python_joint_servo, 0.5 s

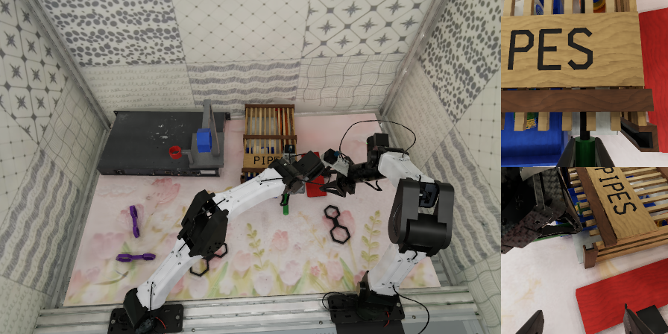R joints -11 101 68 -47 -49 -77, 360 -242 108, 24 72 -65, 94 -33 -1, 67. L joints -56 143 131 -55 -28 -44, 386 -120 71, 56 -1 -83, -8 -100 -4, 17. Camera -138 5 928, 57 -1 -82, -5 -100 -2
right.servo_j([-0.189, 1.756, 1.188, -0.813, -0.861, -1.341])
right.gripper.move(0.067)
left.servo_j([-0.973, 2.499, 2.288, -0.968, -0.497, -0.776])
left.gripper.move(0.017)

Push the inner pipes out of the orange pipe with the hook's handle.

right.gripper.move(0.068)
left.servo_j([-0.977, 2.502, 2.289, -0.960, -0.433, -0.746])
left.gripper.move(0.000)
